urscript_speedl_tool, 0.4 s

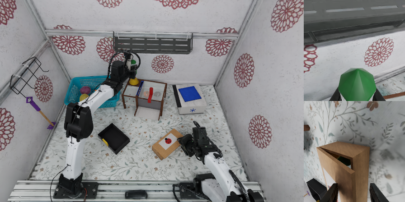R 177 818 373, -36 79 50, 48 62 -62, 44. L -104 596 777, 37 16 92, 93 2 -38, 32. Camera 881, 1 77 64, 100 -2 0

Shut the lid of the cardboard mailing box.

speedl(in_tool([-0.001, 0.050, -0.018, -0.13, 0.00, 0.01]), a=5) # right
rq_move(134) # right
speedl(in_tool([-0.002, 0.000, 0.001, 0.00, 0.00, 0.00]), a=5) # left
rq_move(204) # left
